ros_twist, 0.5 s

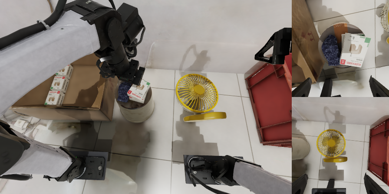R 271 -309 481, 48 -1 -88, -1 -100 1, 92. L 300 85 322, 13 -5 -99, -28 -96 1, 92. Camera 49 -1 724, 41 2 -91, 3 -100 -1

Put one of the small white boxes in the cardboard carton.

right_twist: {linear: {x: 0.000, y: 0.000, z: 0.000}, angular: {x: 0.00, y: 0.00, z: 0.00}}
right_gripper: {position: 0.092}
left_twist: {linear: {x: 0.007, y: -0.040, z: -0.058}, angular: {x: 0.06, y: 0.14, z: -0.11}}
left_gripper: {position: 0.092}
